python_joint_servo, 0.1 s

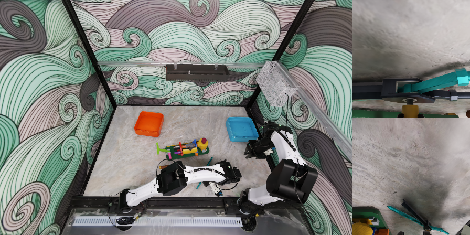R joints -20 86 69 -79 -15 62, 226 -343 137, 1 28 -96, -99 -11 -4, 18. L joints -78 143 124 -85 -27 63, 157 -101 42, 41 29 -86, -57 82 1, 13. Camera -135 54 887, 65 0 -76, 1 -100 1
right.servo_j([-0.355, 1.493, 1.199, -1.383, -0.267, 1.081])
right.gripper.move(0.018)
left.servo_j([-1.364, 2.490, 2.158, -1.480, -0.464, 1.106])
left.gripper.move(0.013)

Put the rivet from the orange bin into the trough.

right.gripper.move(0.017)
left.servo_j([-1.364, 2.494, 2.141, -1.456, -0.464, 1.087])
left.gripper.move(0.011)
